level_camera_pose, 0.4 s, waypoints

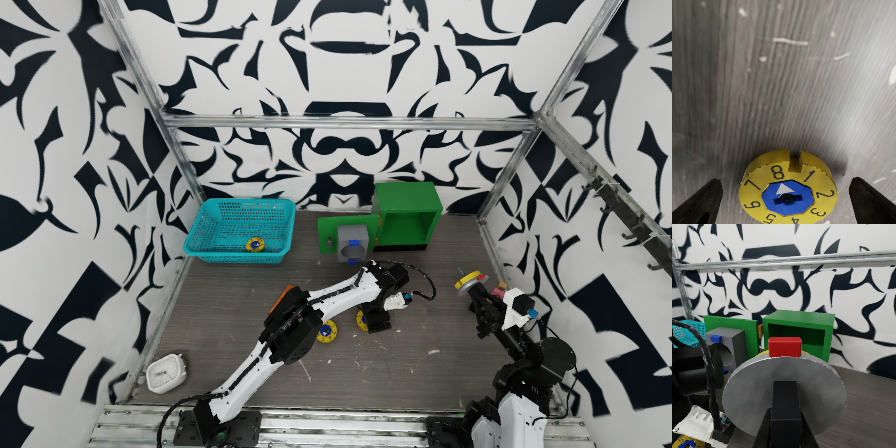R 347 618 313, -41 -4 91, 91 0 41, 14. L 120 850 349, 4 100 3, 24 2 -97, 89. Camera 873, 1 76 65, 100 -1 0
R587654328459496591591500541014 L530712337504600503524502403089

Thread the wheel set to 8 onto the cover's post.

R587654328459496591591500541000 L528714337501600501524501403089
